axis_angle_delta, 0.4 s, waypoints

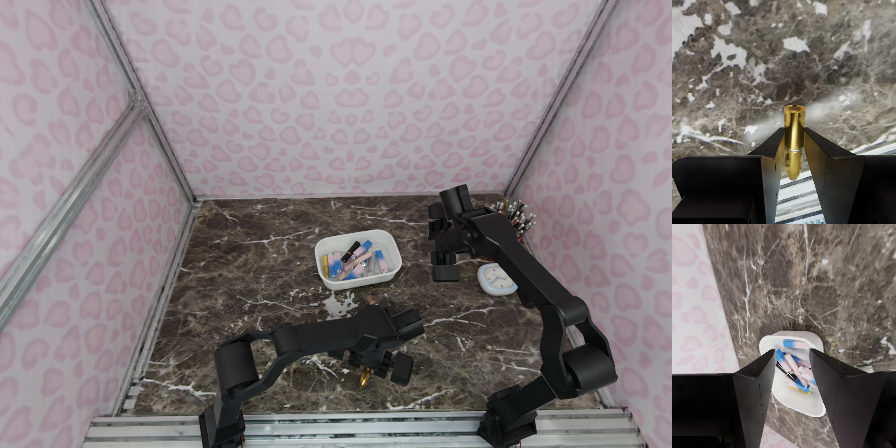R 384 -194 193, 48 14 -86, -87 1 -49, 31. L 133 -22 51, 1 -1 -100, -39 -92 0, 14. Camera -112 56 884, 64 -1 -77, -2 -100 0

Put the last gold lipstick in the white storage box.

right position: 0.0 0.0 0.0; gripper: 3.1
left position: 17.8 1.5 3.6; rotation: -0.25 -0.09 0.96 42.0; gripper: 0.0
